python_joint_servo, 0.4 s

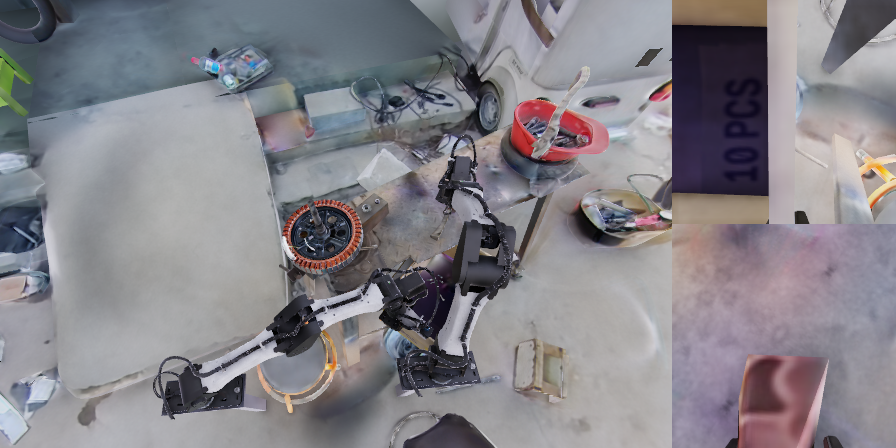R joints -13 117 88 -28 16 19, 487 -473 655, 45 -39 -81, -61 -79 4, 37. L joints -70 165 145 -56 16 64, 152 -258 500, -18 -33 -93, -70 70 -11, 6. Camera -96 -50 1529, 52 -3 -86, -9 -100 -2
right.servo_j([-0.228, 2.039, 1.538, -0.492, 0.279, 0.333])
right.gripper.move(0.037)
left.servo_j([-1.230, 2.878, 2.539, -0.970, 0.288, 1.110])
left.gripper.move(0.006)

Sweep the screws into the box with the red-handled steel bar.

right.servo_j([-0.207, 2.147, 1.639, -0.493, 0.293, 0.358])
right.gripper.move(0.026)
left.gripper.move(0.000)
